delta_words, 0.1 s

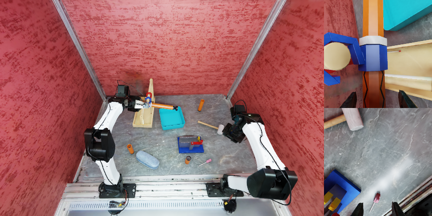R 392 705 357, 11 98 14, 72 2 -69, 35. L -152 683 603, 45 71 55, -15 66 -73, 50. Camera 888, 0 77 64, 100 0 0

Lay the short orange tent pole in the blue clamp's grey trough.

R right 0 tipaway 0 close 1 L right 2 down 3 away 8 tipaway 2 close 1
